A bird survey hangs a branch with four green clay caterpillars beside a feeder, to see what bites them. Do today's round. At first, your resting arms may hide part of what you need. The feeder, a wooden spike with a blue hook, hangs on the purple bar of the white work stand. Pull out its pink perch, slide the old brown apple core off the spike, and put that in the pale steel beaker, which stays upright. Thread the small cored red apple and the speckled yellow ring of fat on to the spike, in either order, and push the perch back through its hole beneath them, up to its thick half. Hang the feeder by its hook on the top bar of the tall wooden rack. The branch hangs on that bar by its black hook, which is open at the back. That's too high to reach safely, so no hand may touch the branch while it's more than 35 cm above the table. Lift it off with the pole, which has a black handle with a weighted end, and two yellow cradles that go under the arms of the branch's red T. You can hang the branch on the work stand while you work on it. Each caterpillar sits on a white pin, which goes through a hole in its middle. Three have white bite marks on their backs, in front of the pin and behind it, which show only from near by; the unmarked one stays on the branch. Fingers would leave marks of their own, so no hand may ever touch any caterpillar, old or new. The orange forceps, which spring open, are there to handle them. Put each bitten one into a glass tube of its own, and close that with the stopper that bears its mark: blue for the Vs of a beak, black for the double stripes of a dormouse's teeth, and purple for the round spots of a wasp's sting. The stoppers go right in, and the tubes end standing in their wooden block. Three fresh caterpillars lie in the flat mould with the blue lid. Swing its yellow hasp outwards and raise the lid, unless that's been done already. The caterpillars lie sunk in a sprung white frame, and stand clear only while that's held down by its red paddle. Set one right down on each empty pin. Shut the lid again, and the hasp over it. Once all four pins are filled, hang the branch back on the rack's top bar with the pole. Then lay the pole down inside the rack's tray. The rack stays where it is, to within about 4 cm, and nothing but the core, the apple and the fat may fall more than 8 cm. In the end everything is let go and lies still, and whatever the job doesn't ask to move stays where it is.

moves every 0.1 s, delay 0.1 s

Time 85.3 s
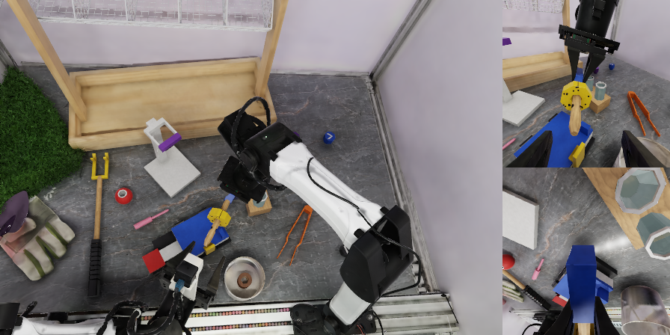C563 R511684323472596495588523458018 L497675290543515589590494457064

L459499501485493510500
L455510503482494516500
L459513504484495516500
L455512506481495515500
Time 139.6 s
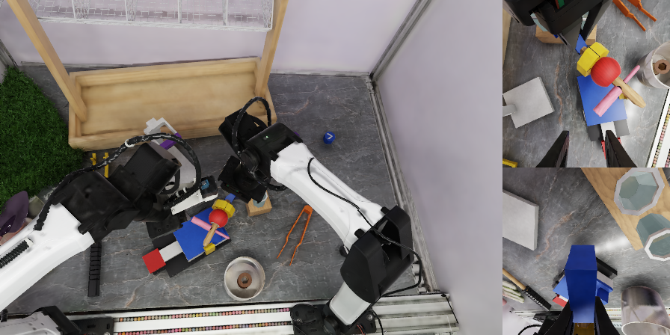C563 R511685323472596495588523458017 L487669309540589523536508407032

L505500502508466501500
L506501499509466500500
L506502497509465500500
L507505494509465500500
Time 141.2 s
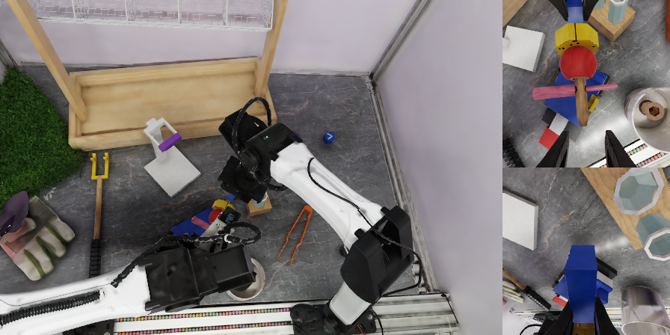C563 R511685323472596495588523458017 L498677292510587548586518451032

L500496507507493502500
L498495509507495501500
L498494510507496501500
L498494510506497502500
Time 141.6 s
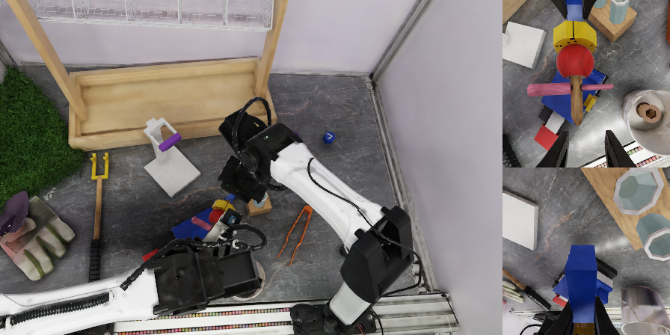C563 R511685323472596495588523458017 L499677291508587549587518454032

L498494509506497502500
L499495508506498502500
L499498506504498501500
L499499504
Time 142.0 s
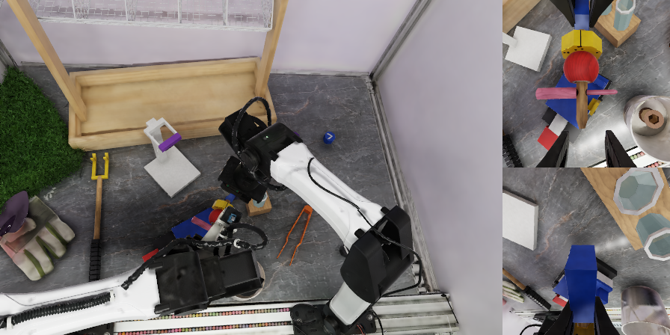C563 R511685323472596495588523458017 L499676293507585553588520457032

hold
hold
hold
hold
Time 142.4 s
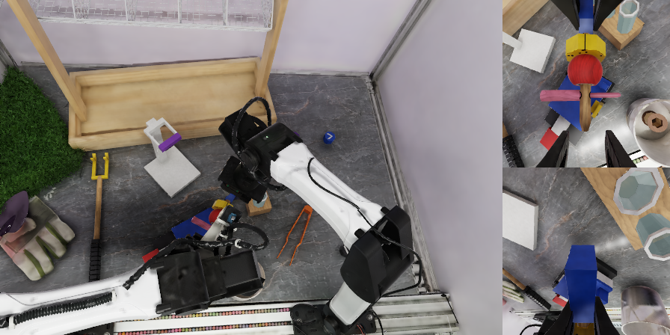C563 R511685323472596495588523458017 L499676294505584554588522458032

hold
L499502502499499501500
L498504504498497501500
L498504503498498501500
L498503501
L500505503
L503509506499500498500
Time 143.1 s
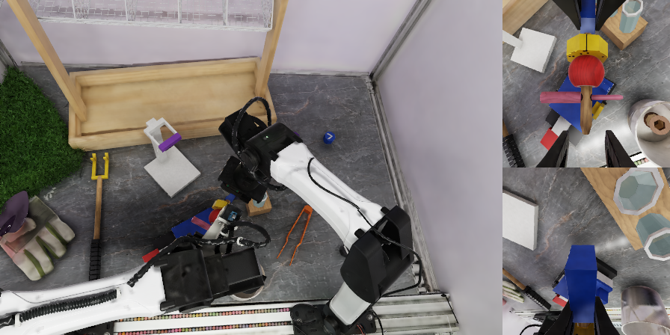C563 R511685323472596495588523458017 L499676294504584554588522459032

L503513508
L502516507
L501515504
L502514503
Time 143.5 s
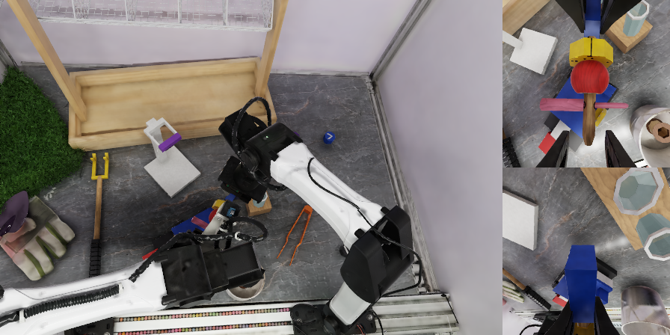C563 R511685323472596495588523458017 L498678297504584555589522461032

L502513503
L501514502
L499515502497502502500
L499515502497502502500
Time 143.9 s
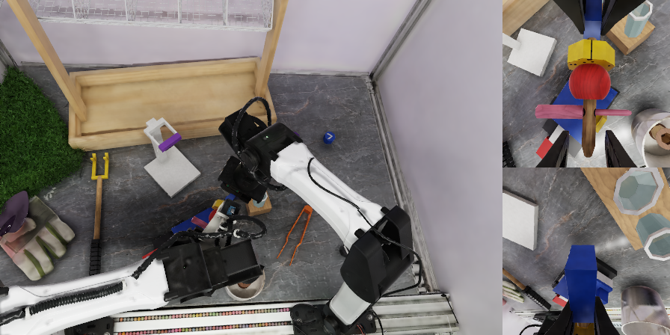C563 R511685323472596495588523458017 L499680298504584555589522461032

L498514501497501502500
L499512499497501501500
L499510498497502500500
L499509498497502500500
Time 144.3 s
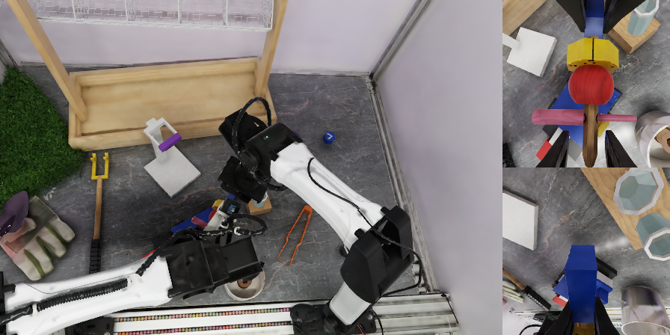C563 R511685323472596495588523458017 L498682299503584555589523461032

L499509498497502500500
L499507498
L499506498
L500502498499501500468
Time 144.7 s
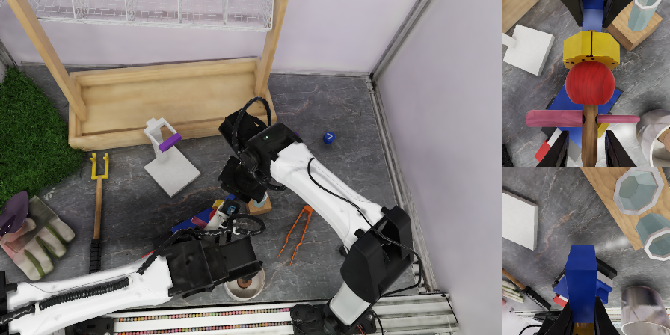C563 R511685323472596495588523458017 L498684299503585553589522459032

L501500499500500499468
L500499500500500500488
L500498500501500500489
L500498500501500500489
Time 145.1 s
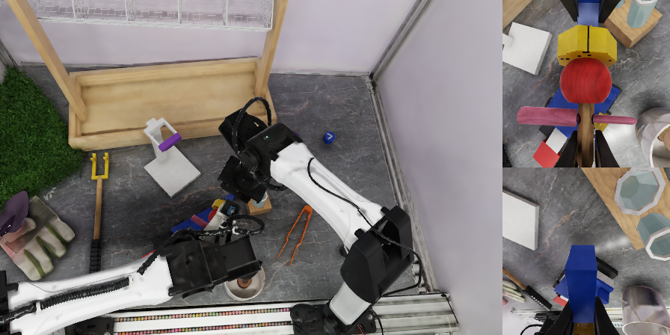C563 R511685323472596495587524458017 L498684299503585552588522459012

hold
hold
hold
hold
hold
hold
L499499501
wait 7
R500500500500499500525
R500500500500500500525
R500500500500500500521
hold
hold
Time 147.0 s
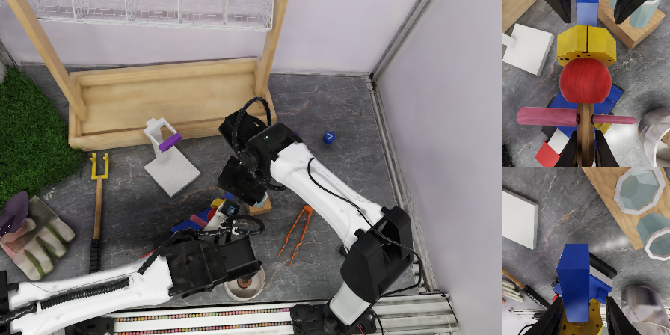C563 R511685323472596495588523459042 L498684299502585553588523459012

hold
R503492502
R507485504501501499500
R511478511506502497500
R515476516509503495500
R526474511510503492500
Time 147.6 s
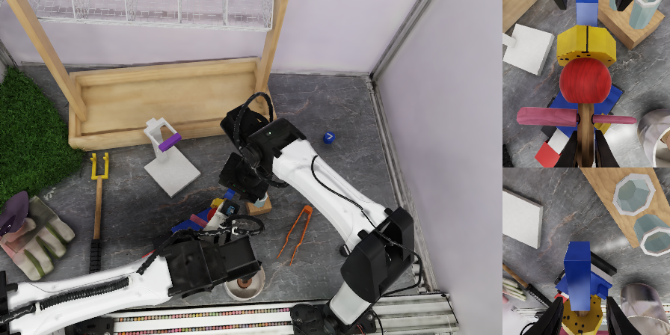C563 R512680325473596498588523458042 L498684299503585553588523459012

R535470505510504491500
R535472500508503492500
R538474491506503493500
R539480484502502493500
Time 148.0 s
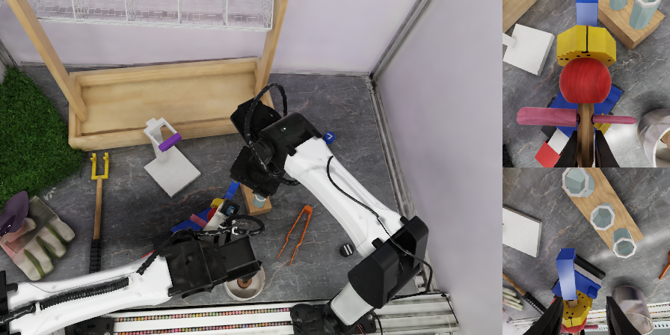C563 R521674326480598505588520457042 L498684299503585553588523459012

R541486479500502493500
R543498475498501492516 L497496494
R543508473497501492516 L494493488499500501490
R540514474497501492509 L491490484
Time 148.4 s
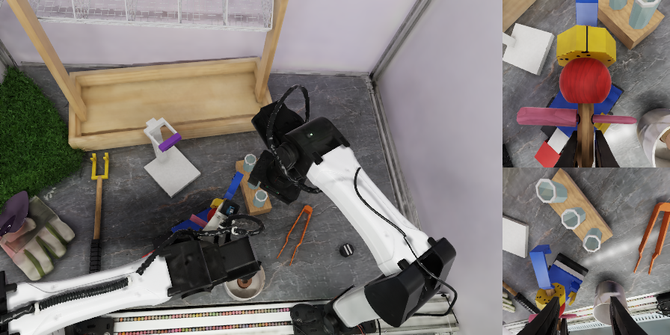C563 R532672320486599505588515455057 L497683298503585553589522459012

R537519478498501493500 L490487486501499501490
R534523481498500494500 L489483492503499499490
R531526484499500495500 L489480497505499498490
R527529488501500496500 L486476511510498498490
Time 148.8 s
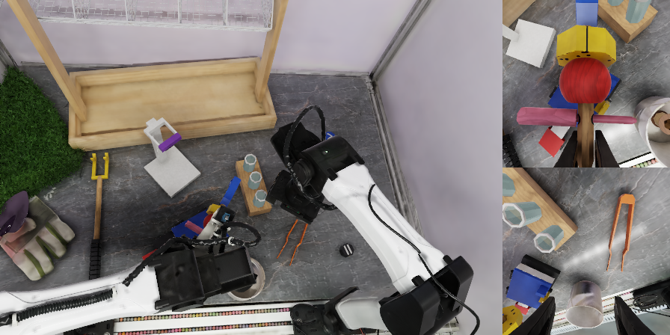C563 R544680312493600498588505453058 L495678294505585553589520459012

R524531490502500496500 L483477523515497499490
R522531492503500496500 L480479531517496500490
R519530496504500497500 L479478537520496500490
R517530498504500498500 L481474541521496499490
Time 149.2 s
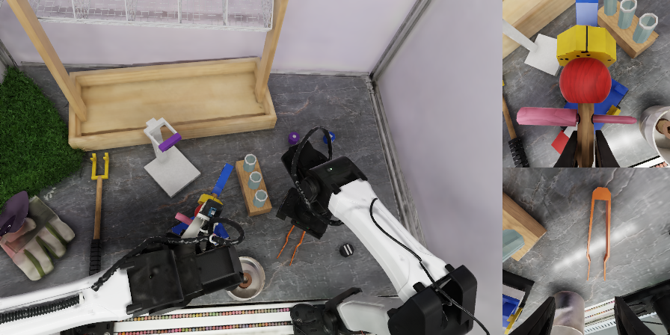C563 R551689307497600495588501453058 L490672298506579561591521464012

R514526500504500498500 L485474538521497498490
R509522503505500499500 L486472539522497498490
R505519506505500499500 L487471539523497497490
R504516507505500500500 L488472538521497497490
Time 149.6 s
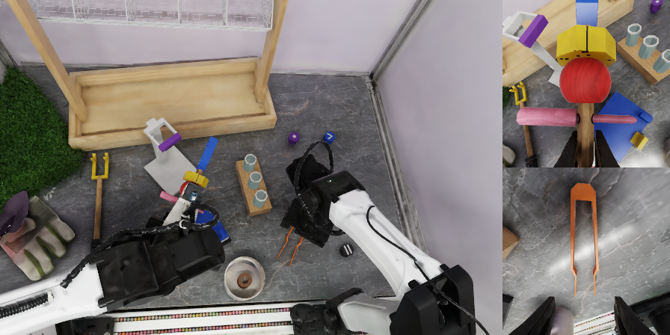C563 R554698305499600495588499453058 L484666308506567574593524471012

R503510506505500500500 L488469539522497497490
R503506505504500500500 L489467539523497496490
R502502504503500499500 L490468537522497496490
R503501503 L490466537522497496490
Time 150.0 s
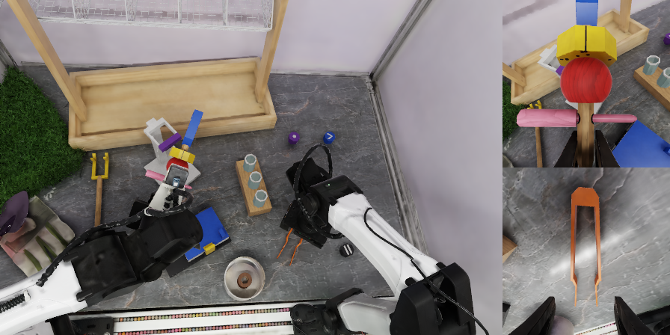C563 R554701306498600497588501453058 L476658319504551586594526480012

R503501502 L491463539523498495490
R503501502 L491464536522498495490
R503501501 L491462536523498494490
R502501500 L492459536523499493490
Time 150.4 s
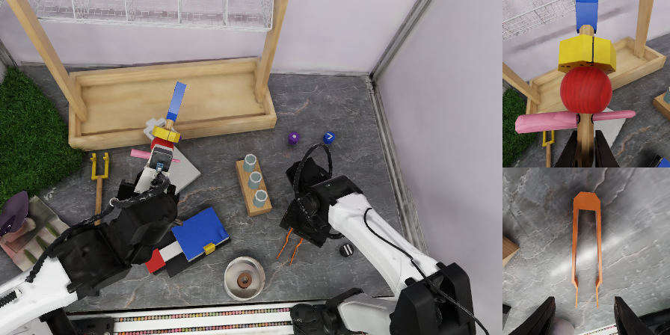C563 R555701306498600498588501453058 L471652328501537593595527488012

L492461534522500493490
L492459534523500493490
L494459534524501493490
L495463533522501494490
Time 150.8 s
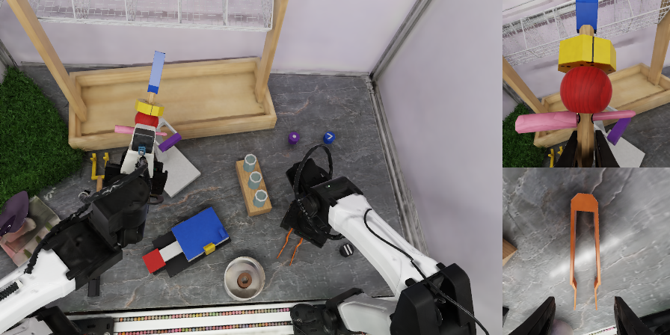C563 R555702306499600499588500453058 L465644338498519598597525497012

L495464534523501494490
L493463533523502494490
L494464530523502495490
L492463530524502495490
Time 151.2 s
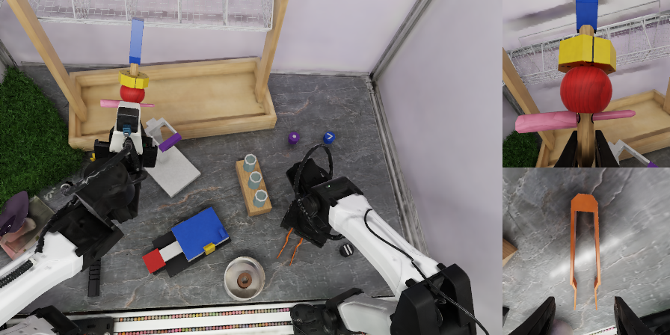C563 R555702306499600499588500453058 L459636348494502600598521506012

L493460531525502495490
L492459529524502495490
L492453529526502494490
L491447528528502494490
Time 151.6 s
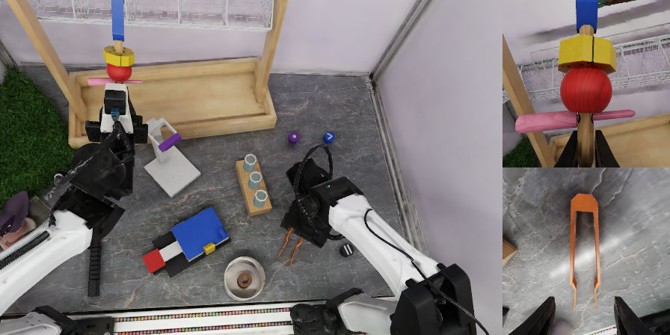C563 R555702306499600499588500453058 L453632358491487599598518511012

L491450525527501494490
L490453525526501495490
L490455525526501495490
L490458524525501496490
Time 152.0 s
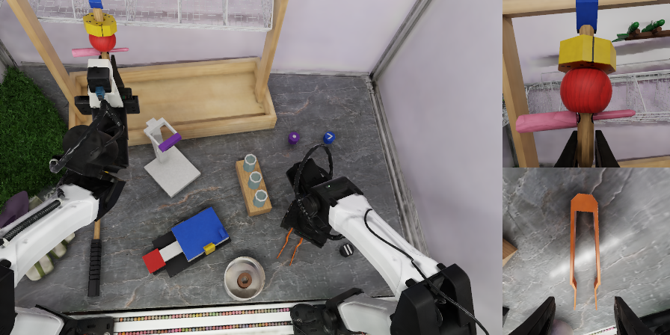C563 R555702306499600499588500453058 L447620369486466593598508517012

L490462525523501497490
L492466523521502498490
L494471520518502499490
L497479518513503500490
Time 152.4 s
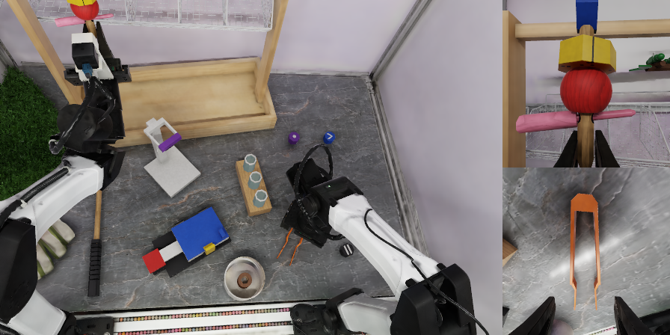C563 R555702306499600499588500453058 L442611378482451585598502521012

L500485517509503500490
L502490517506503501490
L503494516505503501490
L503499515503503502490
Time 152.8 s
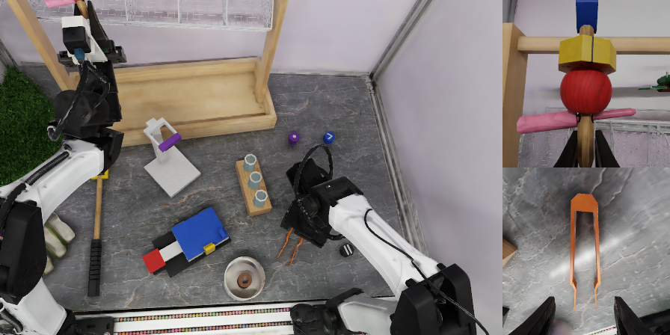C563 R555702306499600499588500453058 L441606382482445582598499521012

L504501515502503502490
L504501514501502503490
L504501515501502503490
L504502515501502503490
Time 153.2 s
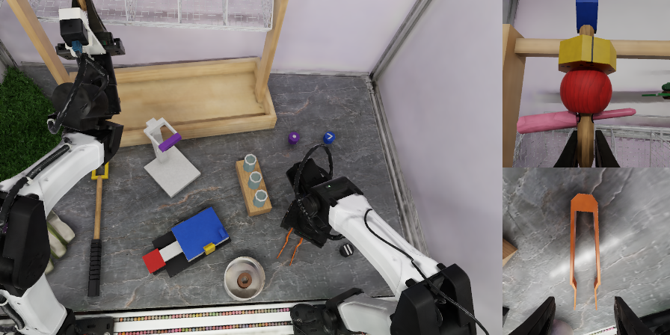C563 R555702306499600499588500453058 L440605384482444581598498521012

L504503514501502503490
L504506512500502503490
L505507510500503503490
L505506508500503503490
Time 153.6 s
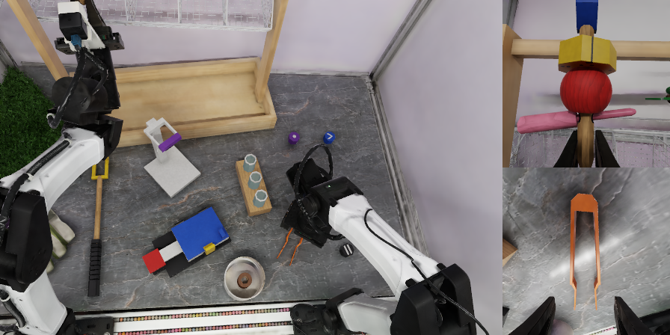C563 R555702306499600499588500453058 L440604386482444580598498521012

L505506508500503503490
L505506508500502502490
L504505506
L503503504
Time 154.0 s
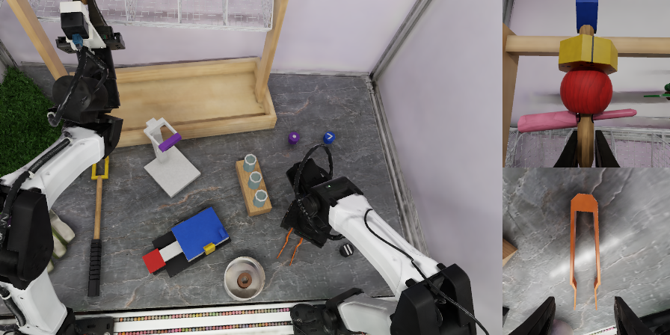C563 R555702306499600499588500453058 L440605387483444581598499520012

hold
L500497499
L500498498
hold
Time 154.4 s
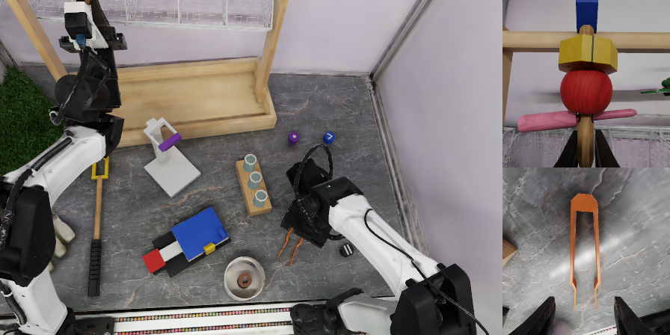C563 R555702306499600499588500453058 L441605388485444581598500519012

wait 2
R499507504502500501500 L499501505
R498514507503500502500 L498502510499500500490
R498521506 L498502515498499500490
R498525505501500501500 L497504518497499500490
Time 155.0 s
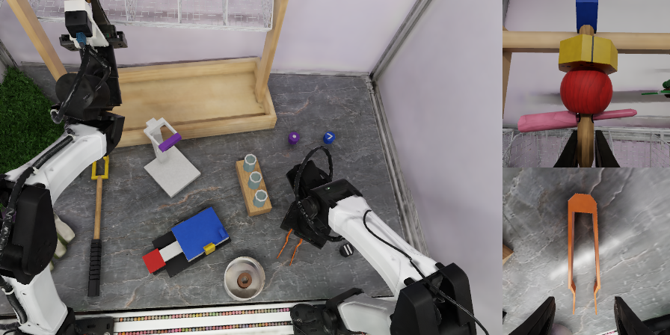C563 R556705306498600500588501452058 L441605390484443581598500519012

R497524503 L497504520496499500490
R498522502 L497506521495500500490
R498518501499499500500 L497507520495500500490
R499516500 L498507518496500500490
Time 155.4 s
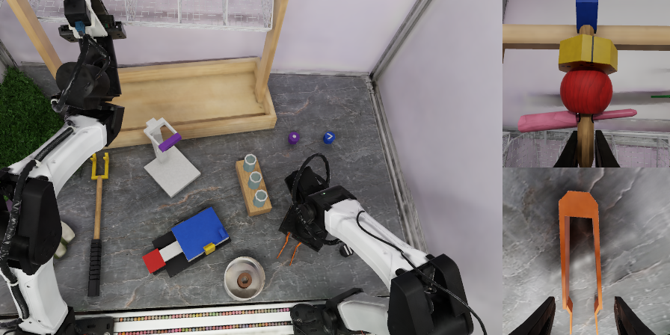C563 R556711306498600500588502453058 L439604395483443581598499520012

R499513499 L499509517497500500490
R499508499 L500512515497500501490
R498505500 L500513514497500501490
R498504501 L499513513497500501490
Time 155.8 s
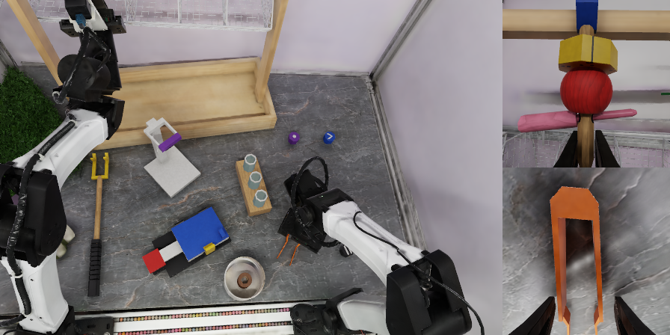C563 R556713306498600501588502453058 L439605398483444581598499520012

R499504500 L499509509
R499504499 L500506506
R499503499498499500476 L500507503
R499501500498500500476 L500509502499501500490
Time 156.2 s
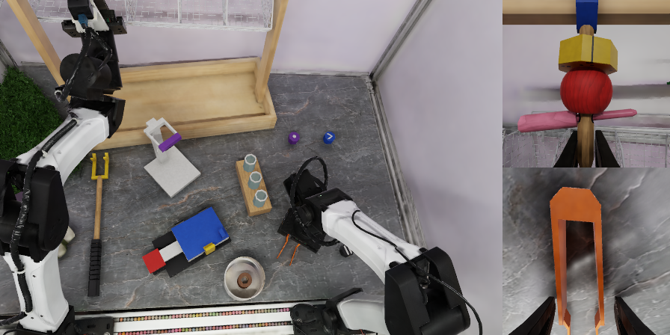C563 R556714306499600499588501453047 L438607400482445582598500521013

R499500500499500500486 L500512502
L500515501
L501518502
L501520503
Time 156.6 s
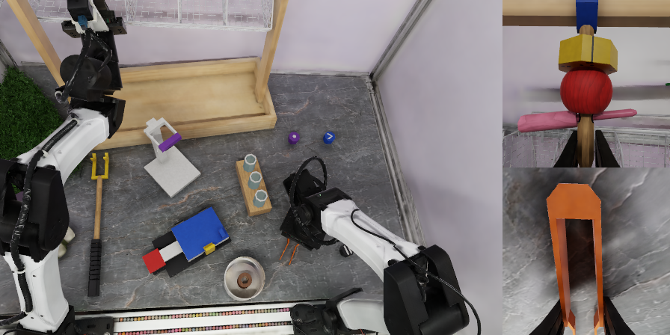C563 R556714306498600499588501453035 L438608400483444581598499520013

L501520503
L501519503
L501516502
L501513502
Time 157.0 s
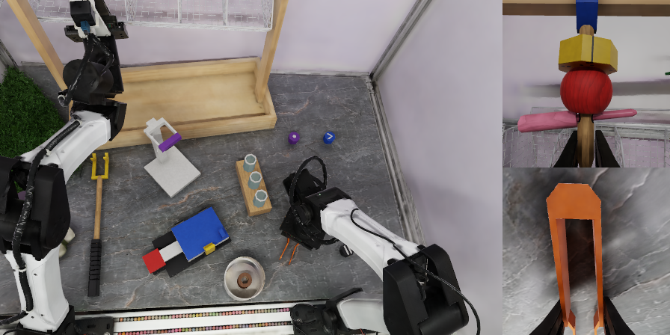C563 R555714306499600499588501453035 L438610400483444581598499520013

L501511502
L501511502
L501511502497500501490
L501512502497500501490
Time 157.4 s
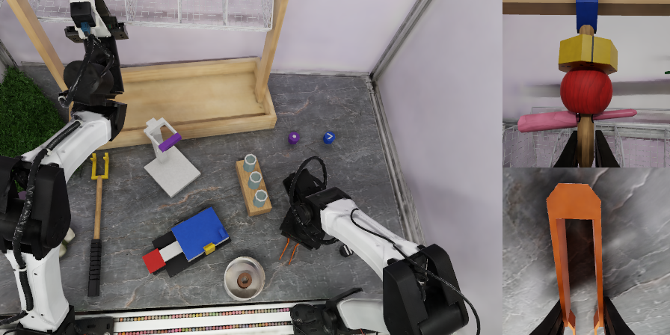C563 R555714306499600499588501453035 L438611400483444581598499520013

L501511503497500501490
L501511503496500501490
L500511504496500501490
L500510505496500501490
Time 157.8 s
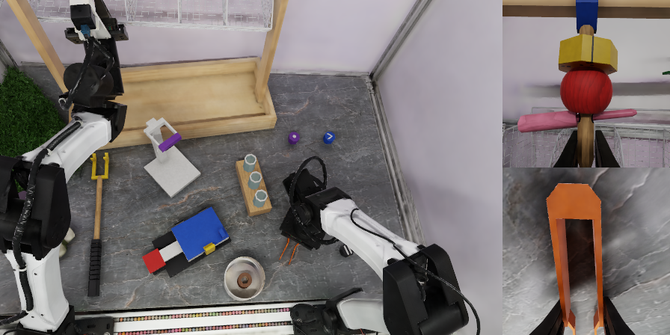C563 R555714306499600499588501453035 L438611399483443580598499520013

L500510505495500500490
L501510505495499500490
L500509505496499500490
L500509504496499500490
L500508504496500500490
L501508504496500500490
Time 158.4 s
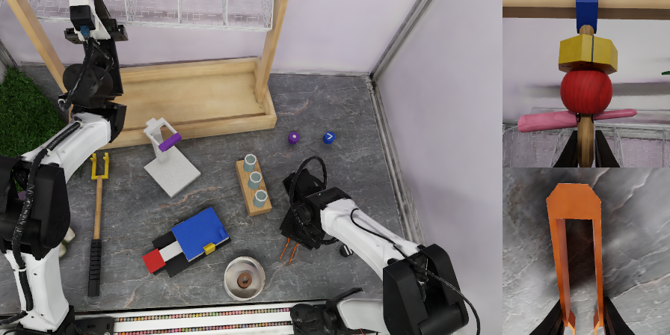C563 R555714306498600499588501453035 L438611399484443580598499519013

L501508505497500500490
L501508505497500500490
L500508505497500500490
L501508505497500500490
L501508505497500500490
L501508505497500500490
L500508505497500500490
R500492500 L500507505497500500525
R501485500500501500500 L500507505497500500525
R504476498500506500500 L503508496495499499519
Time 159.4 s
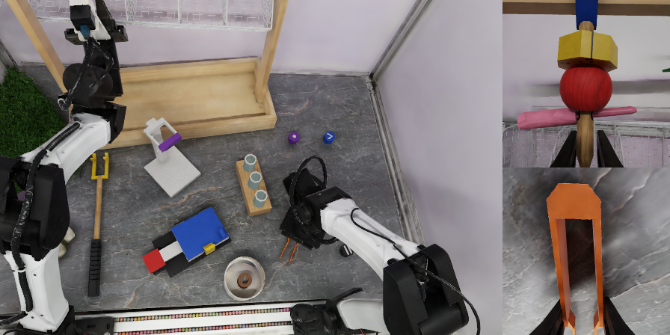C563 R555713307498600499588501453035 L438615401483447583598500520026

R508470494499511500500 L504488477502499498500
R513466491499518500500 L503468460505500496500
R516466490498523499500 L505449448508501495500
R513477488497518499500 L501430451515501494500
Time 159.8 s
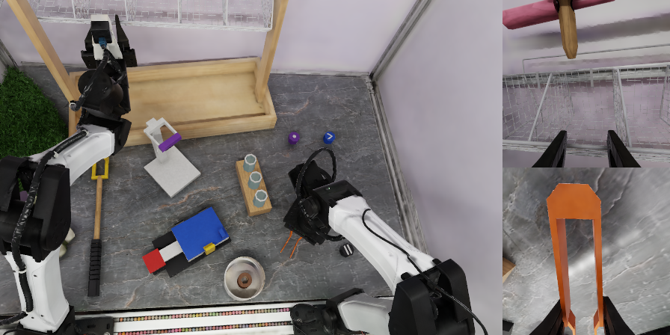C563 R556704308497600502583504444035 L440634402483469593598507521036

R509488488496512499500 L497425462519500494500
R509492491496512499500 L498437459515501495500
R511488496497516499500 L502453451507503496500
R510485501498517499500 L503453444505503495500
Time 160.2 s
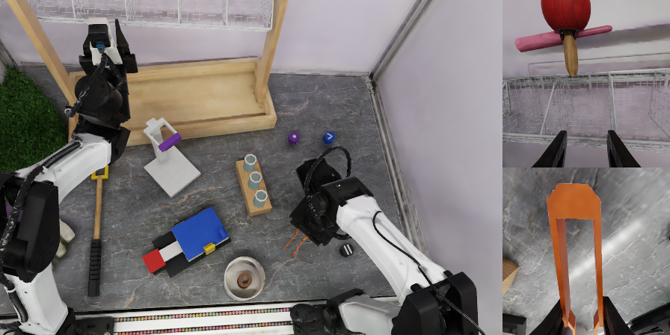C563 R559700307498600500574502433035 L442631394483473595598507520036

R507489499499512499500 L503440455512503494500
R508492501498514499500 L507443457513508496500
R510494504497518499500 L511457456509513499500
R510493506498517499500 L512463459508513500500
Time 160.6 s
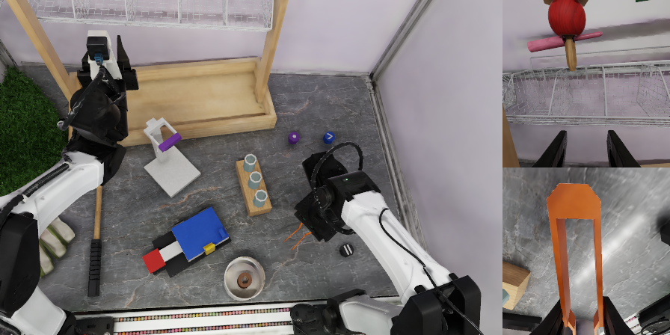C563 R560696310497600502563503422035 L444633383487483598599509514036

R509496510498519499500 L516456457509516500500
R510498512497520499500 L521455455510519500500
R509499510497518499500 L519458459510517499500
R508501515498519499500 L521460459510518499500
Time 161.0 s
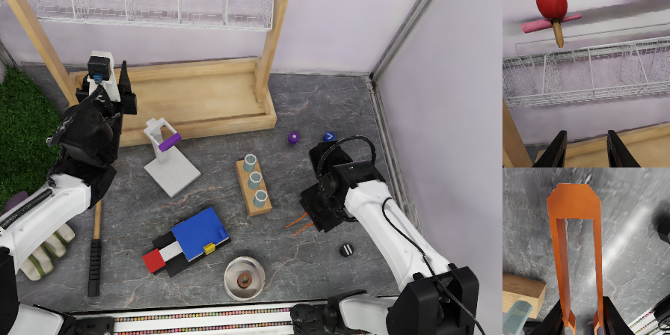C563 R562694315497600502550503413035 L448636374499492600599512502036

R508503518498520499500 L523463458509520500500
R507504517498518499500 L520463461509518500500
R507507522498519500500 L521462460509519500500
R507509526499520500500 L523464459509519500500
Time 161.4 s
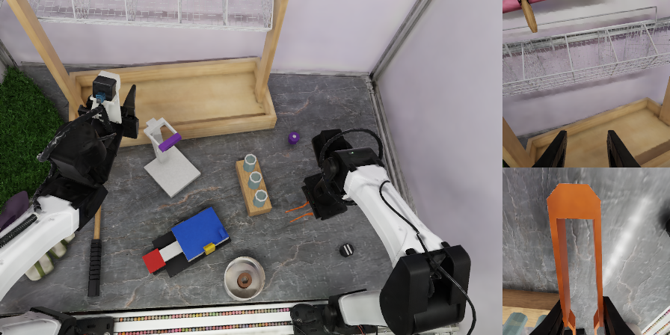C563 R563695322498600501532501405035 L453641364515502599598515485036

R506508526500518500500 L521465463509517499500
R505512529500519500500 L522467463509518499464
R503514532500520501500 L521468463509518500464
R503516533500519501500 L520469464509518499486
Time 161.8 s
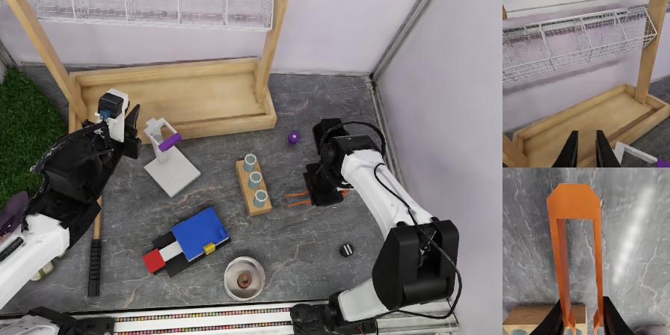C563 R564698332498600501515501401035 L459647354529512595594515470000

R502519535500519501500 L522468463509518499500
R502519535500518501500 L523469464509519499500
R502519535500517501500 L522470465509518500500
R502519529500515501500 L522473464509519500500
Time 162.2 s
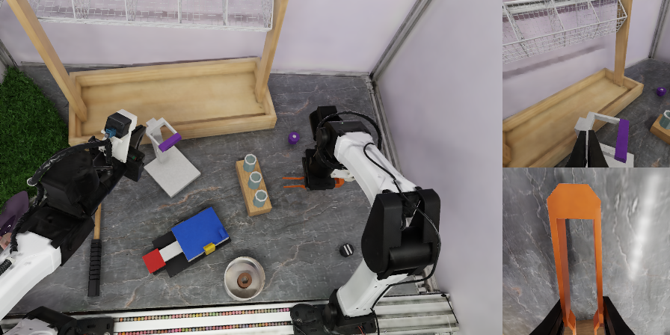C563 R564704345498600501499501400035 L464652345542522588588514455000

R502519522500512501500 L523476463508520500500
R501516515500510500500 L522474466509519499500
R501514508500507500500 L523476466509519499500
R502512503500505500500 L524477466509519499500
